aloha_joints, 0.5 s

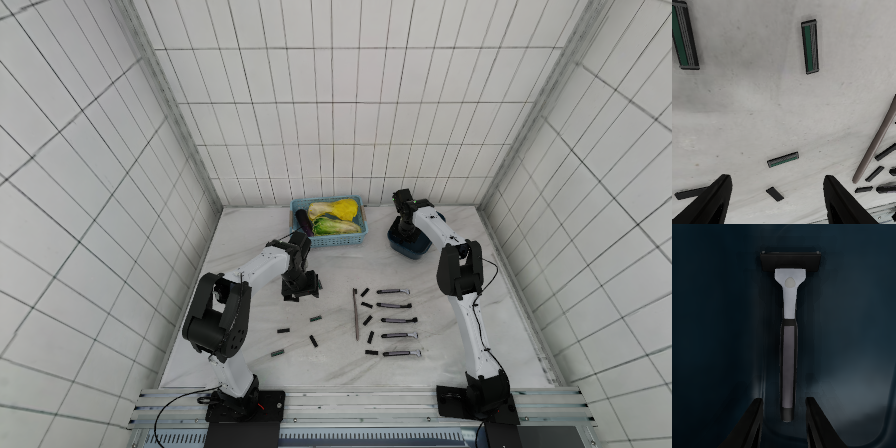R joints 20 148 134 -60 9 47, 552 -196 31, 30 -9 -95, -55 -83 -10, 31. L joints -20 101 68 -55 13 -25, 288 158 68, -3 -23 -97, 8 -97 23, 62. Camera -118 61 892, 65 0 -76, 0 -100 -1
[-0.353, 1.755, 1.192, -0.951, 0.229, -0.436, 0.67, 0.344, 2.579, 2.336, -1.050, 0.165, 0.814, 0.34]

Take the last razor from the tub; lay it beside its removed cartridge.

[-0.340, 1.708, 1.156, -0.929, 0.254, -0.399, 0.67, 0.338, 2.596, 2.324, -1.022, 0.171, 0.810, 0.33]
